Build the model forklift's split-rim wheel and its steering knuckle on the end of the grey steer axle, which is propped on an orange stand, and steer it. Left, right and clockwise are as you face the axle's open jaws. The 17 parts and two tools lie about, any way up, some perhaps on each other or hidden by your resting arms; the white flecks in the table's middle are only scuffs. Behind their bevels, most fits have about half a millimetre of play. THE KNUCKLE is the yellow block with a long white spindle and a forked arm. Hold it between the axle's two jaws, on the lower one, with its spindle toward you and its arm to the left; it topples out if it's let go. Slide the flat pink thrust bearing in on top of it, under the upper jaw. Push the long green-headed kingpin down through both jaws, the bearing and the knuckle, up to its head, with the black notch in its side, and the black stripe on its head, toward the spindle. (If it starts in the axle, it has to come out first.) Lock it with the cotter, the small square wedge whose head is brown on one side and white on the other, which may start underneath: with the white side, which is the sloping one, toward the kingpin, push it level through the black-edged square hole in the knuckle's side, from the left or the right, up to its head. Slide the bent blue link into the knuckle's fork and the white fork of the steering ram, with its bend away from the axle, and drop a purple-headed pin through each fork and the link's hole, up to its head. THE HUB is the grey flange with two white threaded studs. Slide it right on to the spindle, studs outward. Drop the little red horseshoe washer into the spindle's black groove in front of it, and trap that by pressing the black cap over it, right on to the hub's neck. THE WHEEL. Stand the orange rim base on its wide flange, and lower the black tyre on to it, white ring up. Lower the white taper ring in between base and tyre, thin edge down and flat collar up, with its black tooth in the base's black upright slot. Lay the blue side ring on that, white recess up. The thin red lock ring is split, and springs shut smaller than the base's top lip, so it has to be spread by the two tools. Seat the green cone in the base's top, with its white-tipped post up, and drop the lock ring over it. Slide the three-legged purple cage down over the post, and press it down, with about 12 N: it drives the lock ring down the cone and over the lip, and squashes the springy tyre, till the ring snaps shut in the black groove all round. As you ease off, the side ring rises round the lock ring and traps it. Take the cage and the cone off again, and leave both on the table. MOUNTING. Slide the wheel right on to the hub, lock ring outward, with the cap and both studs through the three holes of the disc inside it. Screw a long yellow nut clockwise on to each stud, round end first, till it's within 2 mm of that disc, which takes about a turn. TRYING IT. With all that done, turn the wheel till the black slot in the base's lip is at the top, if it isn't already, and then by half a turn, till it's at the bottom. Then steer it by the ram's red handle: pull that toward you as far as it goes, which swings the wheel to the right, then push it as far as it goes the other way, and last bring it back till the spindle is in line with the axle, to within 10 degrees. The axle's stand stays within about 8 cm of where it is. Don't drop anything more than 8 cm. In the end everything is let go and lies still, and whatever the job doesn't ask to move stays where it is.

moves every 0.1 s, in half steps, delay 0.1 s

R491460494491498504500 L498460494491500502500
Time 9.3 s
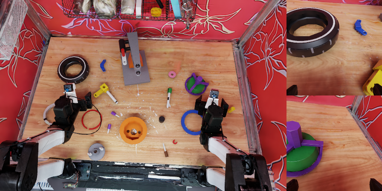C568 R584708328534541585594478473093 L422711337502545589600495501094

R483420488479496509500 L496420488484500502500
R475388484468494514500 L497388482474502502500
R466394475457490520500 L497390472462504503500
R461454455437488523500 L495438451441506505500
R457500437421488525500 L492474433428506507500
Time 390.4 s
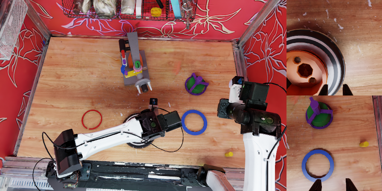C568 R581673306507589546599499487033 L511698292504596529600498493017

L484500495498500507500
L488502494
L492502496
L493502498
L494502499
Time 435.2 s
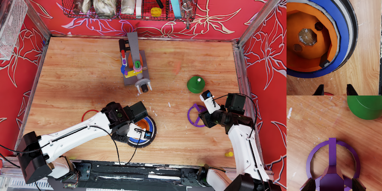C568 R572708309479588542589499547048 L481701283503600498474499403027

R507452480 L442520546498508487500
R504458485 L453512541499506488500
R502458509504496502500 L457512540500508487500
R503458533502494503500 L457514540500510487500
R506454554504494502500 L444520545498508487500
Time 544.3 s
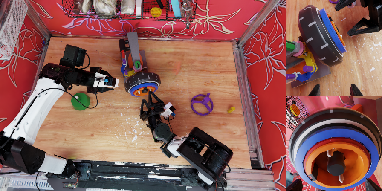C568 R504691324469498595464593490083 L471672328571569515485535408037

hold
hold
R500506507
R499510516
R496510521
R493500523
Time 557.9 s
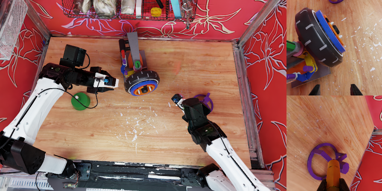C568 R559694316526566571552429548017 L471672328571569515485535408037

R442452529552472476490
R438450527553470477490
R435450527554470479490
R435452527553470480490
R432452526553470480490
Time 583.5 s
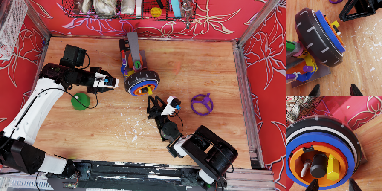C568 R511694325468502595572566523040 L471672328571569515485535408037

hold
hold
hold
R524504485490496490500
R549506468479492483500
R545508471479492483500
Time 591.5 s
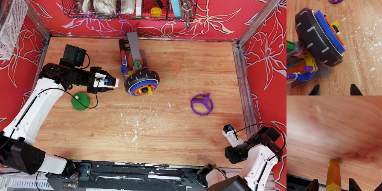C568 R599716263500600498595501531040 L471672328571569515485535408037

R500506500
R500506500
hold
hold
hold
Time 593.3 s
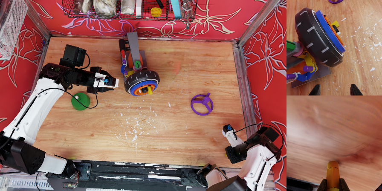C568 R599717264501600498595499531017 L471672328571569515485535408037

R471432517513488490490
R459428529522482486490
R440444533527476482490
R431456535529474483490
R426468538532476483490
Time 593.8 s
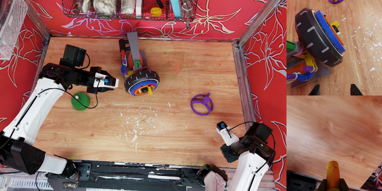C568 R591706269511599511588485544017 L471672328571569515485535408037

R429480536531478484490
R435484537529482483490
R443480541533486480490
R447480546534490479490
R452476552541494479490
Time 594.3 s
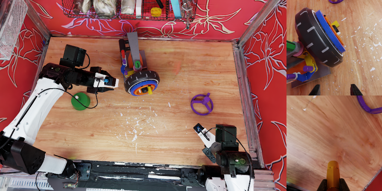C568 R574703275515593534569466563017 L471672328571569515485535408037

R451472557545496481490
R450468563548496481490
R445466567551494481490
R442468569551492481490
R438466570552488483490
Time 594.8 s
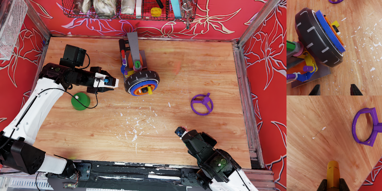C568 R562702280519583552552446567017 L471672328571569515485535408037

R433462571554486484490
R428458570555482486490
R424456568553480487490
R421456568553476487490
R418454567552474486490
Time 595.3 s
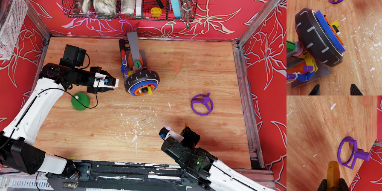C568 R547701290519564574528424558017 L471672328571569515485535408037

R414452565552472486490
R411448565551470484490
R410448561550470487490
R412444559549470488490
R412440557547472489490
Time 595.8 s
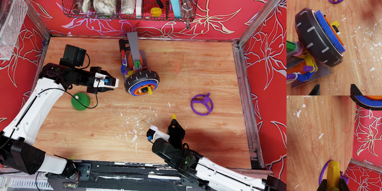C568 R534700299509544589504410544017 L471672328571569515485535408037

R416436554547474492490
R417432553546474495490
R419432552546474495490
R415430550546470495490
R415428550546468498490
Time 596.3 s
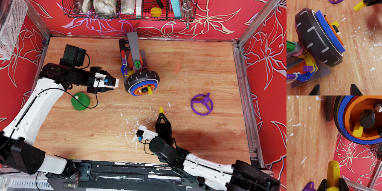C568 R520699306496526596483405525017 L471672328571569515485535408037

R433430538540474503490
R441430532536476505490
R446430528535478506490
R449438529534482505490
R454442525529484505490
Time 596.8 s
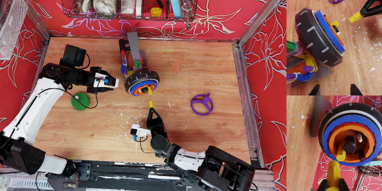C568 R510696312482513597472404508017 L471672328571569515485535408037

R457440523526486508490
R463440521524488509490
R467446520522490509490
R470454520520490507490
R472456519520490507490
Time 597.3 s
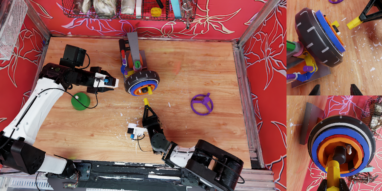C568 R504693314475506597468405498017 L471672328571569515485535408037

R472456519520492507490
R476458515517494509490
R482458513516496511490
R488460511514498512490
R491462512511498512490
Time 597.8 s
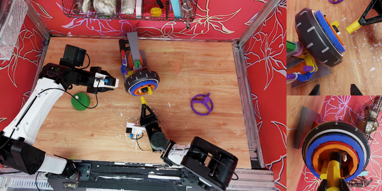C568 R501693315471503596466406493017 L471672328571569515485535408037

R491464512511500512490
R491466512511500512490
R493468510510500510490
R496478505506500508490
R500488503504500505490
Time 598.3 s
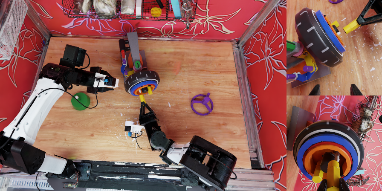C568 R500689316471498596469405489017 L471672328571569515485535408037

R500494500
hold
hold
hold
hold
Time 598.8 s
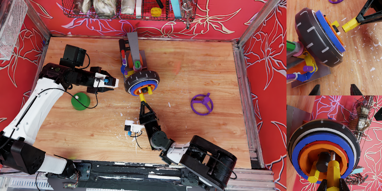C568 R500688316471496595471405487017 L471672328571569515485535408037

R496504508
R492506513
R490506520
R489506521
R491506522
R491506522
R492508519
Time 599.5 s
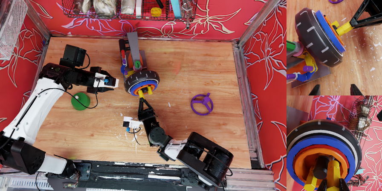C568 R499687321471495596472405487017 L471672328571569515485535408037

R492508519
R492508516
R494508515
R494504515
R494504515
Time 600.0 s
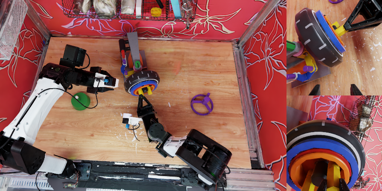C568 R498687324471495596472405487017 L471672328571569515485535408037

R496504511
R496506505
R497508502
R497508502
R497508502
R497508502
R498508504
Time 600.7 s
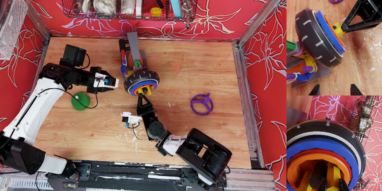C568 R498687325471495596472405487017 L471672328571569515485535408037

R500508503
R500508503
R500506503
R500506503
R500506503
R501506504
R500506507
R500506510
R500506510484500542490
R500506510471498585490
R500506510458496620490
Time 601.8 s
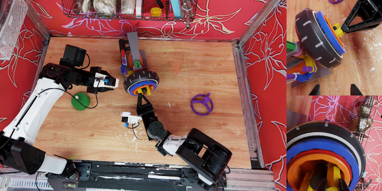C568 R497687325470495595480403489017 L471672328571569515485535408037

R500508510452494639490
R500508510448494647490
R502508509448494653490
R500508510446494654490
R502508509446494654490
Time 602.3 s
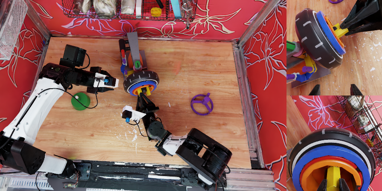C568 R497687326470496595558420515017 L471672328571569515485535408037

R503508508447496656490
R502510509446494657490
R503510508446494657490
R502508506447494656490
R502508506447494656490
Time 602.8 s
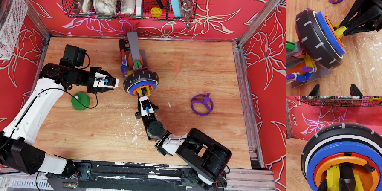C568 R498687326470498595595505530017 L471672328571569515485535408037

R501510504447494656490
R501508504447494656490
R501508504447492656490
R502508503447492656490
R501510502447492656490
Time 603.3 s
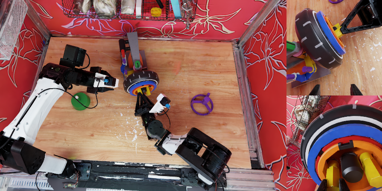C568 R497688327469498595548586517017 L471672328571569515485535408037

R501508502449492654490
R500508500449492654490
R500508500462494612490
R502508499476496568490
R502506499487498532490
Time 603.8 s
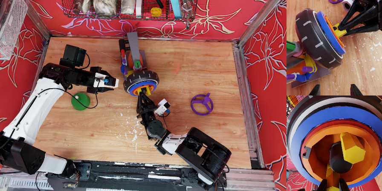C568 R497688327468497595465593491017 L471672328571569515485535408037

R502506499494500515490
R502506499496500505490
R502506499
R502506499
R502506499
